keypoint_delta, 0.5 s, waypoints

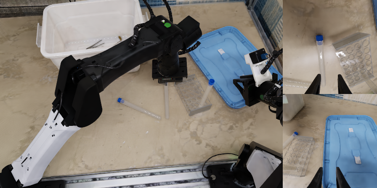R 299 596 401, -36 56 75, 90 0 43, 24. L 96 635 423, 18 98 9, 98 -17 -4, 29. Camera 714, 0 86 51, 100 0 0

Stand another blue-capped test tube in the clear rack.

R500500500496500498504500502 L496513497486507484476500482
